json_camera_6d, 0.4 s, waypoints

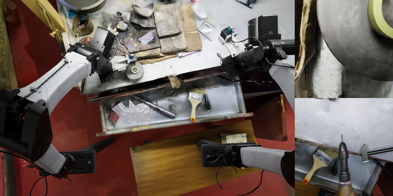R 287 -118 673, -9 -5 99, 89 -45 6, 33. L -134 -104 757, 16 6 98, 30 95 -10, 2. Camera 753, 0 -12 -99
{"right": {"position": [0.287, -0.118, 0.673], "rotation": [-0.444, -0.892, -0.086, 0.891, -0.449, 0.061], "gripper": 0.033}, "left": {"position": [-0.134, -0.104, 0.757], "rotation": [0.941, -0.308, -0.139, 0.296, 0.950, -0.102], "gripper": 0.002}}

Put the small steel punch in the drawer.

{"right": {"position": [0.309, -0.080, 0.689], "rotation": [-0.401, -0.912, -0.082, 0.912, -0.406, 0.056], "gripper": 0.015}, "left": {"position": [-0.138, -0.102, 0.737], "rotation": [0.943, -0.309, -0.125, 0.295, 0.948, -0.118], "gripper": 0.000}}
